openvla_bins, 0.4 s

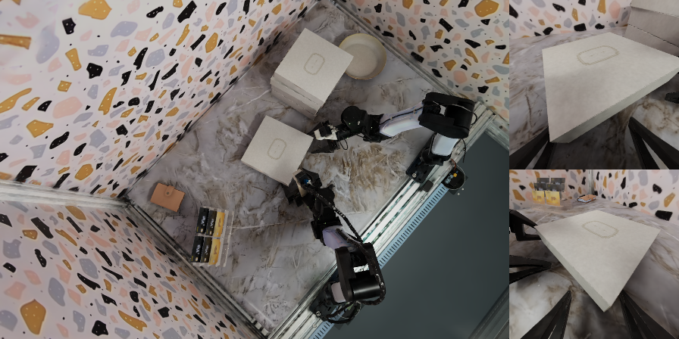R 212 -97 1160, -87 32 38, -27 -94 18, 66. L 143 34 1145, -50 -63 60, 82 -56 9, 92. Camera 1164, 0 -16 -99

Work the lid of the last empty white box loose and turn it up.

127 123 129 132 129 135 178 125 119 114 153 134 120 249
